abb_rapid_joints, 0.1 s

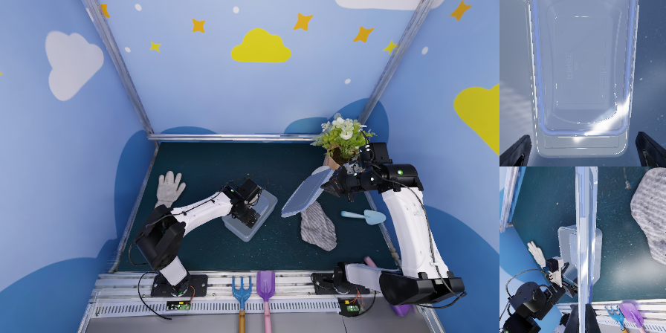R joints 6 71 89 -80 -30 47, 248 -212 301, 38 50 -78, -49 -60 -63, 2. L joints -45 93 64 -42 -2 0, 251 60 76, 23 -19 -95, -63 -78 0, 90. Camera -136 69 885, 63 -3 -78, -2 -100 3
T_ROB_R: MoveAbsJ [5.8,71.0,88.6,-80.2,-29.8,47.1], vmax, fine, tool0;
T_ROB_R: g_MoveTo 1.7;
T_ROB_L: MoveAbsJ [-44.7,93.4,63.8,-41.6,-1.6,-0.4], vmax, fine, tool0;
T_ROB_L: g_MoveTo 89.8;

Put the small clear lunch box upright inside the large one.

T_ROB_R: g_MoveTo 0.0;
T_ROB_L: MoveAbsJ [-44.6,90.4,71.6,-54.7,-1.0,0.0], vmax, fine, tool0;
T_ROB_L: g_MoveTo 90.6;
